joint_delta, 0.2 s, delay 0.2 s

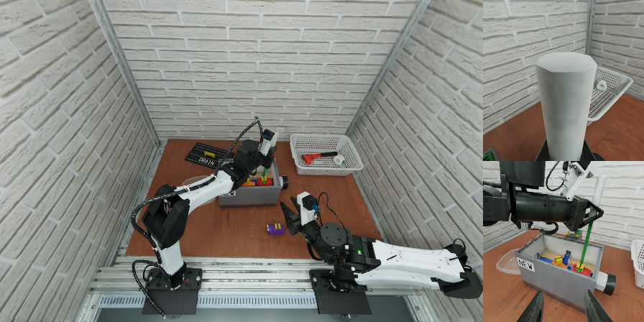R joints 79 38 30 -1 51 7, 174 -94 289, 88 46 -11, 46 -89 0, 40. L joints -41 101 77 15 1 3, 417 -63 304, 74 -66 -16, -67 -74 -5, 20. Camera -140 71 865, 65 -1 -76, 0 -100 2

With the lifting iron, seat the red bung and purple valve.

R500500500500500500501 L503510497523498500486
